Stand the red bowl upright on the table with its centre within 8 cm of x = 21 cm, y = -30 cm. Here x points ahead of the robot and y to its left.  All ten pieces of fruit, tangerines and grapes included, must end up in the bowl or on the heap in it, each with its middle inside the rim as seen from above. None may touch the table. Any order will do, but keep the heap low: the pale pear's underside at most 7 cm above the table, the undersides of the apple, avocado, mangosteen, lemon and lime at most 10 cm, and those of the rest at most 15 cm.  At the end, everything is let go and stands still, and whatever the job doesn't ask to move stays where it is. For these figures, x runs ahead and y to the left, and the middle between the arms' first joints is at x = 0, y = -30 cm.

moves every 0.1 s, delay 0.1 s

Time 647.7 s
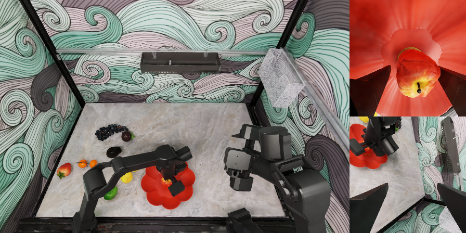C549 R547627325470567568519435573086 L493713333500600498552499415077

hold
L500494500
L499488500
L499485500
L500485499
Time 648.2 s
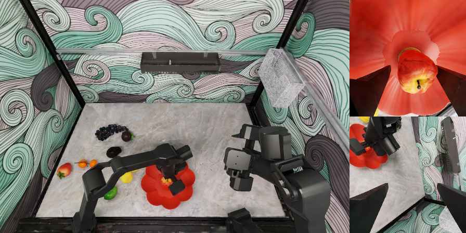C549 R547627325470567568519435573086 L493709333500600498552499415077

L500485499
L500485499
L499485500
L499490500
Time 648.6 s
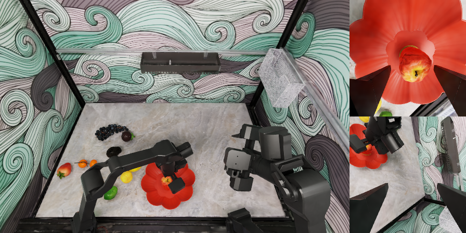C549 R547627325470567568519435573086 L494704333500600498552499414077

L499490500500500500509
L499488499500500500509
L500492499
L500497500
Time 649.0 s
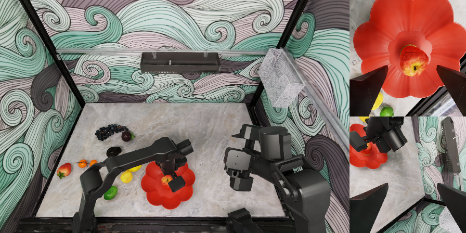C549 R547627325470567568519435573086 L493700333500600498552499414085

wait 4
L497500502
L487498510500498500500
L472497519500497500500
L458496526501496501500
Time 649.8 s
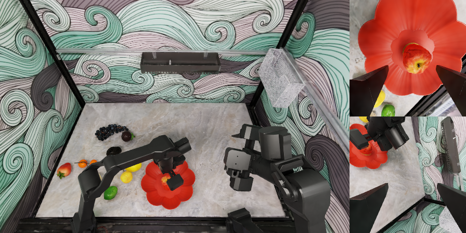C549 R547627325470567568519435573086 L486699338501600498554498416085

L446496530501495501500
L434496529501494501500
L425496525500493501500
L420498518500492501500
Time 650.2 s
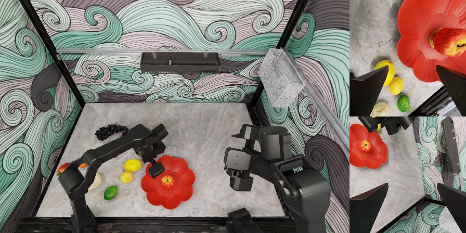C549 R547627325470567568519435573086 L460697348500600498562498421085

L418500509500492501500
L419502499500492501500
L423504489500492501500
L429506482500492501500
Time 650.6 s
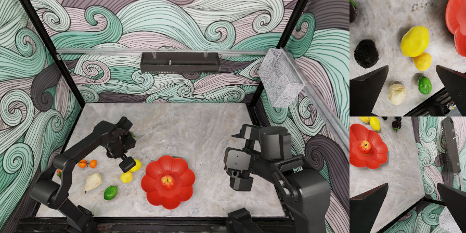C549 R547627325470567568519435573086 L432697348501600498570498428085

L438507477500493500500
L448507474500494500500
L459508474500495501500
L469508477500495501500
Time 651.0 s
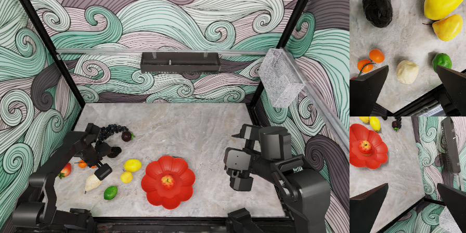C549 R547627325470567568519435573086 L409700337501600498576498435085

L478506483500496500500
L488504490
L496501496
hold
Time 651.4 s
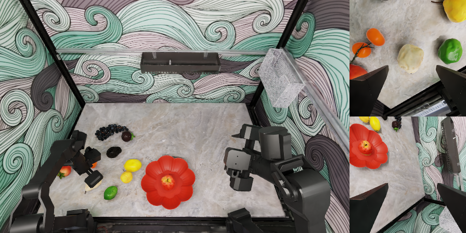C549 R547627325470567568519435573086 L405701333501600498578498437085

hold
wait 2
L500506500
L500512500500499500500
L500515500
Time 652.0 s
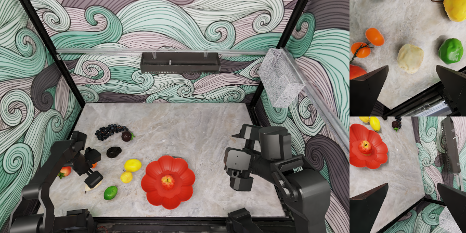C549 R547627325470567568519435573086 L405704333501600499578498438085

L500515500500498500500
L500515500
L499515500
L500515500500499500500
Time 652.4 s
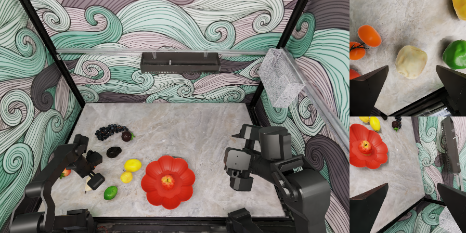C549 R547627325470567568519435573086 L405709333501600499580499439085

L500514500
L500513501500498500500
L500512500
L500510500
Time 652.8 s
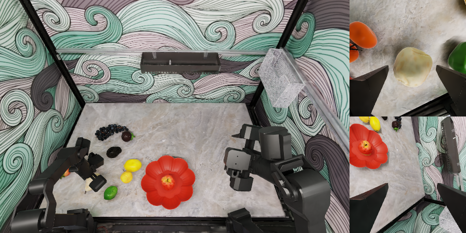C549 R547627325470567568519435573086 L404715333501600499581499441085

L500505500500500500460
L500502500500500500460
L500500500500500500460
L500500500500500500460
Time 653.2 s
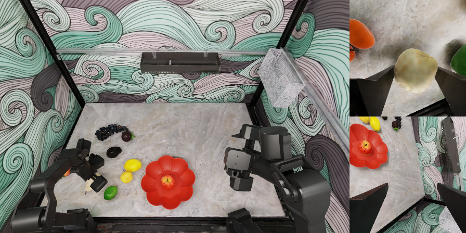C549 R547627325470567568519435573086 L404716333501600499581499441061

L500500500500500500460
L500500500500500500460
L500494500
L500488499
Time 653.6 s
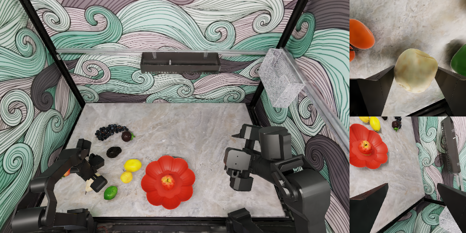C549 R547627325470567568519435573086 L404715334501600500581499441061

L500485499
L500485500
L500485500
L500486500
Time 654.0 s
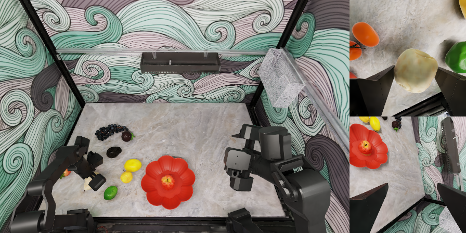C549 R547627325470567568519435573086 L405709333501600499581498441061

L500492500
L500497501
hold
hold
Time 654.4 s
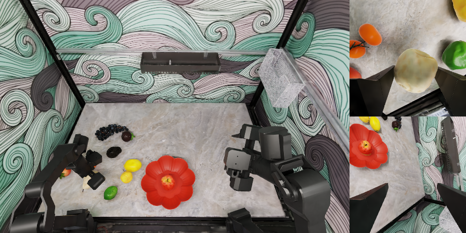C549 R547627325470567568519435573086 L405707333501600499581499441061

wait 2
L501499502
L507496509
L514492517500501500490
L523488526501502500490
L532485532501503499490
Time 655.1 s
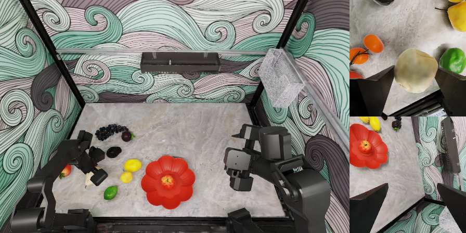C549 R547627325470567568519435573086 L410704339501600499580499439061

L542484535500503499490
L552485535500503499490
L563487532500504499490
L571489527500504499490
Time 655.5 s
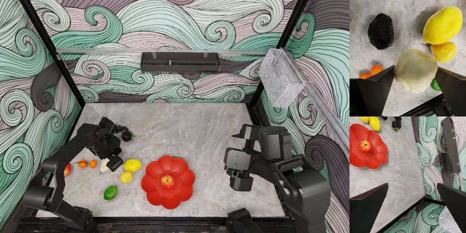C549 R547627325470567568519435573086 L429699353501600499577499436061

L578491520500504499490
L582494511500504499490
L583497502500503499490
L579500493500503500490
